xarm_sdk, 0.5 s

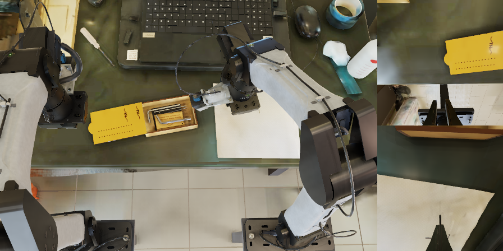R 314 -116 26, 5 1 -100, 98 22 5, 1. L 240 251 104, -1 0 -100, 1 -100 0, 12. Camera -7 23 823, 31 -3 -95, -2 -100 3
right.set_servo_cartesian([313.6, -116.5, 25.8, 177.3, 0.2, 102.5])
right.set_gripper_position(12)
left.set_servo_cartesian([239.5, 251.5, 104.5, 179.8, 0.4, 0.4])
left.set_gripper_position(112)

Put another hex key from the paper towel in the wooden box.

right.set_servo_cartesian([319.5, -49.5, 79.2, 177.3, 0.0, 102.1])
right.set_gripper_position(0)
left.set_servo_cartesian([239.7, 251.4, 104.4, 179.8, 0.3, 0.4])
left.set_gripper_position(104)
